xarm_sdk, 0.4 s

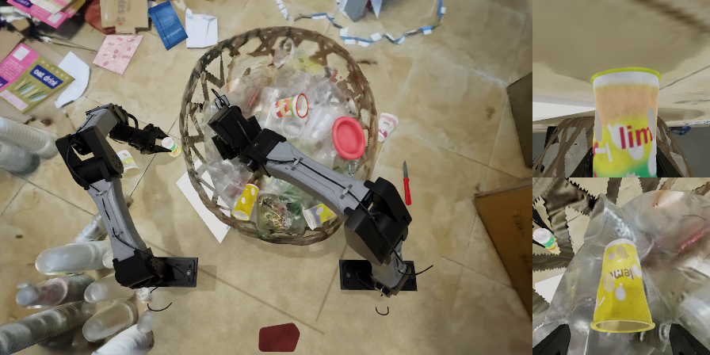R 381 99 303, 55 30 -78, 50 -86 2, 79. L 440 383 67, 2 -71 -70, 100 0 3, 43. Camera 82 2 964, 25 1 -97, 1 -100 -1
right.set_servo_cartesian([381.1, 99.1, 303.1, 178.4, -39.0, 31.2])
right.set_gripper_position(728)
left.set_servo_cartesian([439.6, 382.5, 67.4, 177.6, 45.2, 88.2])
left.set_gripper_position(397)

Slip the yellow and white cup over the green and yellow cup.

right.set_servo_cartesian([388.2, 103.3, 292.1, 179.4, -37.5, 30.6])
right.set_gripper_position(721)
left.set_servo_cartesian([438.7, 382.0, 65.4, 178.1, 45.0, 88.3])
left.set_gripper_position(378)
